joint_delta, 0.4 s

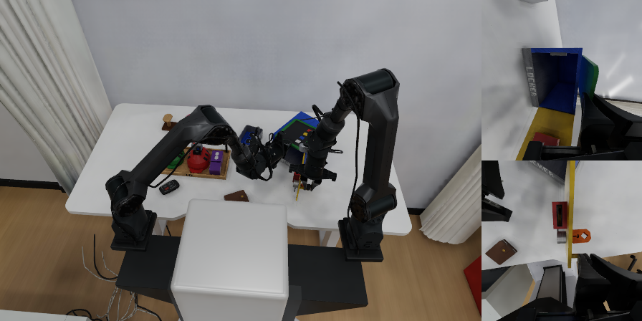R joints 27 108 -31 0 17 41, 201 -200 111, 1 1 -100, -21 -98 -1, 14. L joints -55 148 -74 -23 -57 -81, 368 -136 141, 77 -60 -24, 19 -14 97, 7. Camera -478 -11 983, 67 3 -74, 5 -100 0

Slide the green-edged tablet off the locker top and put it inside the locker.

R500500500500500500493 L553367641629544452493
